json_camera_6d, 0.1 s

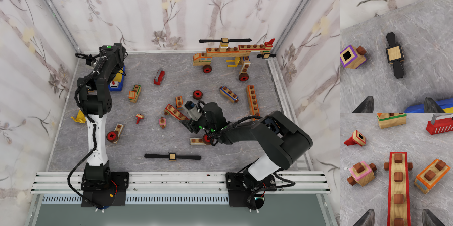R 73 19 916, -68 -19 70, 58 -73 36, 57. L -354 -163 1001, -65 33 69, 27 -74 61, 57. Camera 879, -2 -47 -88
{"right": {"position": [0.073, 0.019, 0.916], "rotation": [-0.443, -0.658, -0.609, 0.580, -0.728, 0.365], "gripper": 0.057}, "left": {"position": [-0.354, -0.163, 1.001], "rotation": [-0.715, -0.581, -0.389, 0.270, -0.743, 0.613], "gripper": 0.057}}

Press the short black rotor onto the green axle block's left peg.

{"right": {"position": [0.073, 0.020, 0.916], "rotation": [-0.442, -0.660, -0.607, 0.581, -0.727, 0.367], "gripper": 0.057}, "left": {"position": [-0.379, -0.164, 1.011], "rotation": [-0.726, -0.425, -0.541, 0.119, -0.852, 0.510], "gripper": 0.057}}
